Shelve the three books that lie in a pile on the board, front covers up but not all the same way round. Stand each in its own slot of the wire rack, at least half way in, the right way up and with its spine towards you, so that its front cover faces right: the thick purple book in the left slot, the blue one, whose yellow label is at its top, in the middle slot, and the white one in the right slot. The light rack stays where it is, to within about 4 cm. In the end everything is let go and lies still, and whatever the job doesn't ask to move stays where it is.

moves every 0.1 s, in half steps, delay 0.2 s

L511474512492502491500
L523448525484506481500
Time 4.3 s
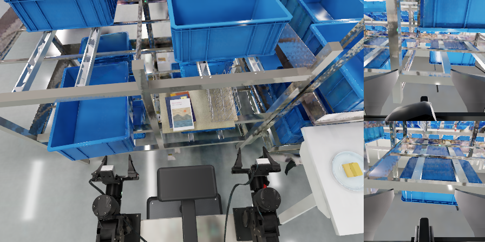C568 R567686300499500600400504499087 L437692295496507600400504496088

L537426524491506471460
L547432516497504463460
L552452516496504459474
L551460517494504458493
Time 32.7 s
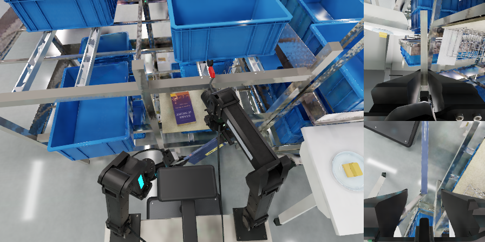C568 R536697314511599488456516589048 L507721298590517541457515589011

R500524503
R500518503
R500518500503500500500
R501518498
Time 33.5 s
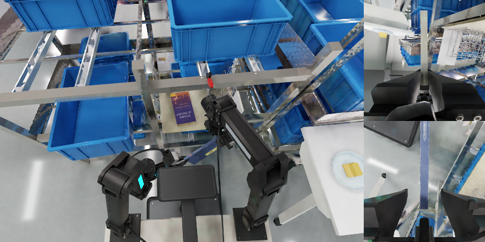C568 R537707313512598487457517589048 L507721298590517541457515589011

R500506500503500500460
R500506500503500500460
R500504500501500498467
R500500500500500500487
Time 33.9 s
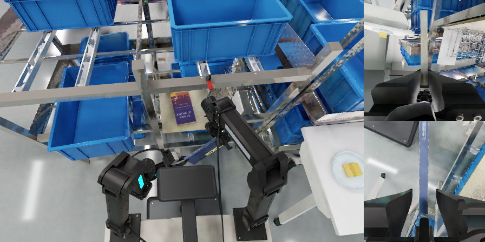C568 R537709313512598488457516589024 L507721298590517541457515589011

R500500500500500500491
R500500500500498500491
R500500500500498500491
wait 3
L498500499500500500537
L498500499500500500537
R502500501 L488502495499498502527
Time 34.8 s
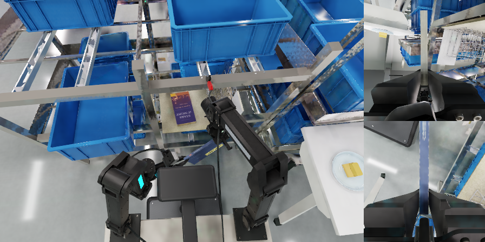C568 R538709313512598488457516589011 L507720298590517541457515589015

R503500503 L480504493497498503508
R513498503504498501490 L466498487
R520496504507494498490 L456498483
R524488502515486495490 L453496484
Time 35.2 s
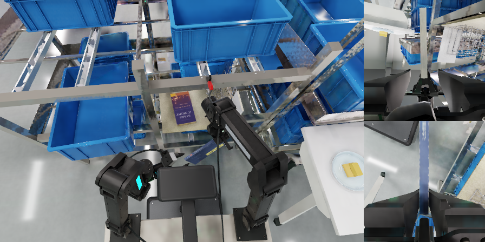C568 R538709313513598488457516589011 L505719297590516541457514589046

R526484501522480493490 L455494488
R523480501528474489490 L467496490
R519478503529472488490 L475502492
R519478503532470488490 L487506494
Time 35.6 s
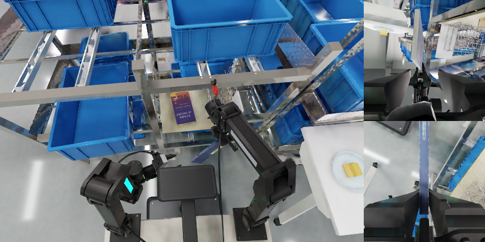C568 R543708313517599499449510586011 L496716295590515542456513589047

R519478503532470488491 L495508496
R519480509532470488490 L500508497
R518480513532470488490 L500508497
R517480514535470487490 L498508499
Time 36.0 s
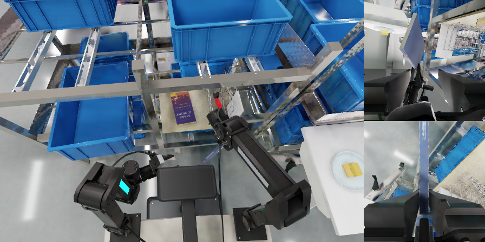C568 R547704311523595520434500575011 L494716295590516541457514589047

R517478514535470487490 L498506499
R516480519535470487490 L498506499
R516480522535470487490
R514480523536470489490
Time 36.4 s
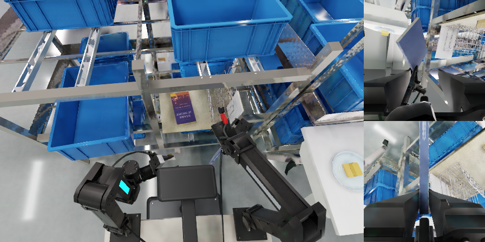C568 R551702311523588540421493560011 L494716294590516541457515589047

R516478524536472489490
R516478527537472487491
R515476529539472489490
R515476529539470489491
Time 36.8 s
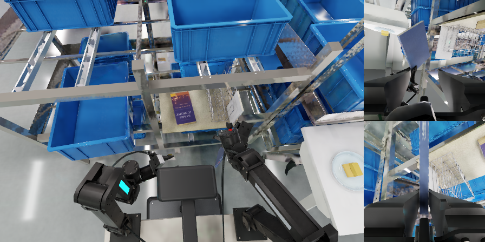C568 R554702312520578559410490542011 L494716294590517541457515589047

R511476530538470490490
R507476532539468491491
R505476534539468491491
R505474534540468490491
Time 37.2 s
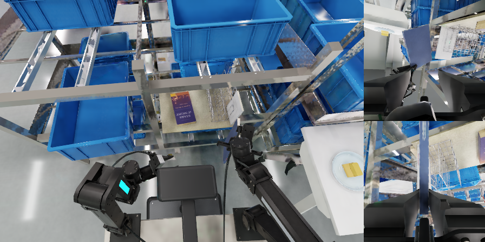C568 R559702315513565575403492524011 L494716294590517541457515589047

R503470534539470491490
R499468528534476495490
R498466527530480496491
R499470526530480496490
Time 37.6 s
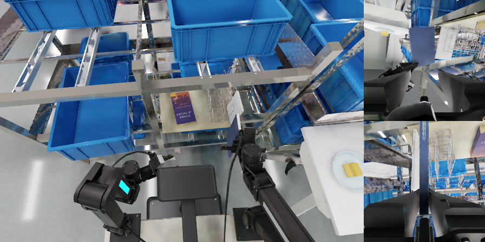C568 R561703318503552586400496506011 L494716294590517541457515589047

R500472524530480496490
R497470521528480495491
R496466520527482497490
R494468516523488498491
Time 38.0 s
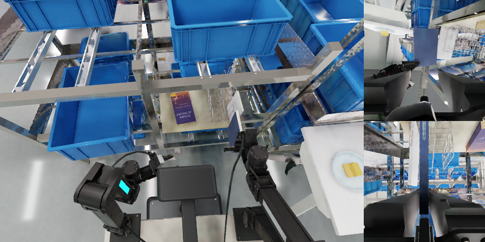C568 R563704321496543590400499496011 L494716294590517541457515589047

R495468512518494500490
R494468510514496502491
R495470509513496500490
R495472509513496500491
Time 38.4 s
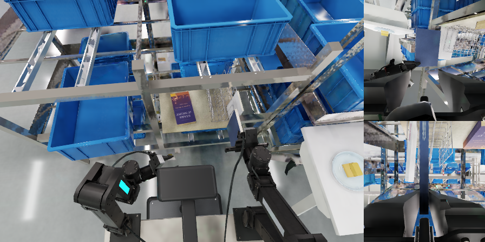C568 R563703322492539592400501491011 L494716294590517541457515589047

R495472509511496502490
R496478507509498502490
R499486504507498501491
R499490504
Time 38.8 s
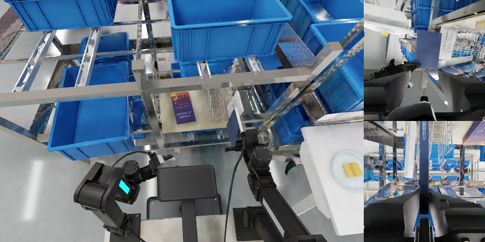C568 R563701322490536593401501489011 L494716294590517541457515589047

R499494502
hold
hold
hold
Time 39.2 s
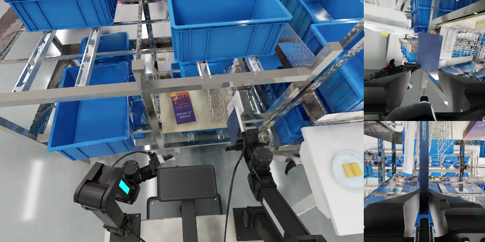C568 R562699323490533594401501489011 L494716294590517541457515589047

hold
R496510517
R493518536
R492514549
R496504557506502502490
R495500561507504501491
R495504561
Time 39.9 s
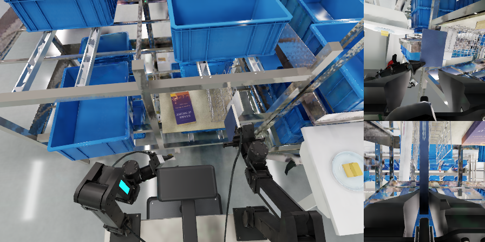C568 R561704329489535593401501488011 L494716294590517541457515589047

R496504560
R499506560
R497508558
R495510551
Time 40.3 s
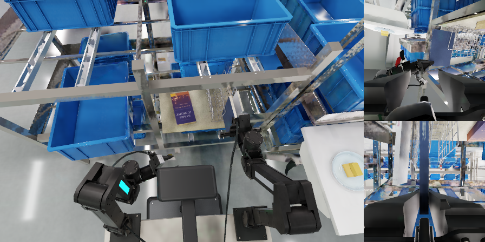C568 R559706341489534594401501488011 L494716294590517541457515589047

R498506536
R502506528502502504490
R505508528500502506490
R506508524499502507490
